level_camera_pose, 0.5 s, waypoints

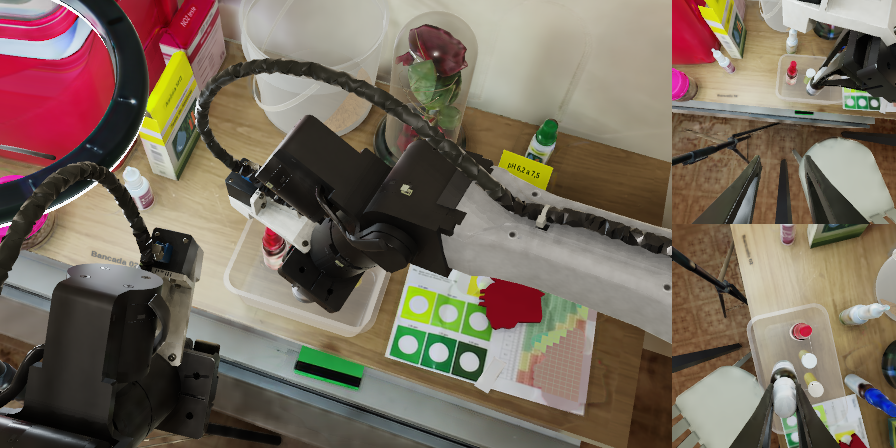R -28 670 303, -36 91 22, 52 0 85, 22. L -129 608 195, 13 82 56, 97 0 -23, 45. Camera 777, 0 89 46, 100 0 0
R493667326464591522552500585022 L468652299513582556597500477045

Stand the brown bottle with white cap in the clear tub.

R493676326464591521552501585011 L468652299513582556597500477046
